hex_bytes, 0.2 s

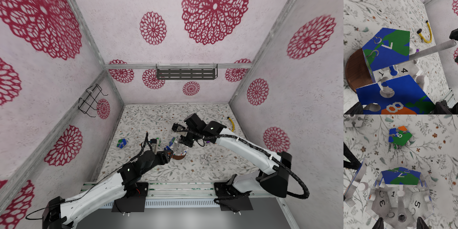R 56 589 290, -51 84 20, 36 0 93, 36. L -26 647 231, 68 45 58, 66 -72 -20, 76. Camera 799, 0 77 64, 100 0 0

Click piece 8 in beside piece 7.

8017FC8548057F67FF9D38008008008008008009F0
